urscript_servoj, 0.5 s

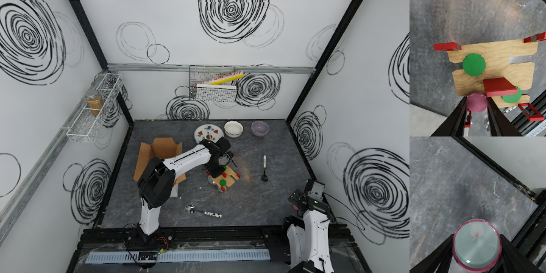R joints -30 33 20 -48 9 19, 130 -409 61, 33 -39 -86, -76 -64 0, 70. L joints -46 110 89 -58 2 10, 274 5 101, 11 -17 -98, -83 -56 1, 34. Camera -138 82 884, 64 -3 -77, -2 -100 2
servoj([-0.5217, 0.5761, 0.3412, -0.8373, 0.1640, 0.3247]) # right
rq_move(59) # right
servoj([-0.8104, 1.9190, 1.5533, -1.0129, 0.0270, 0.1696]) # left
rq_move(161) # left

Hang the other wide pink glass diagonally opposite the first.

servoj([-0.5182, 0.5982, 0.5282, -1.0043, 0.1474, 0.3353]) # right
rq_move(74) # right
servoj([-0.8104, 1.9190, 1.5533, -1.0103, 0.0269, 0.1696]) # left
rq_move(119) # left
